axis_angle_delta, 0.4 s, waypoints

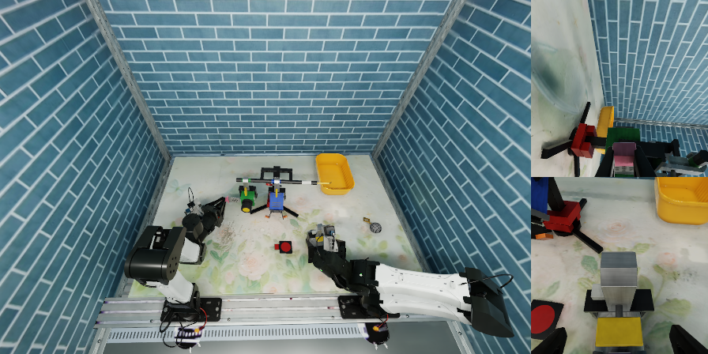R 198 -157 94, 84 11 -53, 13 -99 0, 87. L 362 220 130, 90 -43 -6, 8 3 100, 17. Camera -127 61 877, 64 -2 -77, -2 -100 1

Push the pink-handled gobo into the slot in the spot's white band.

right position: 0.0 0.0 0.0; rotation: 0.54 -0.38 0.75 0.1; gripper: 8.8
left position: 0.3 -0.4 0.1; rotation: 0.98 -0.21 0.06 0.3; gripper: 0.0
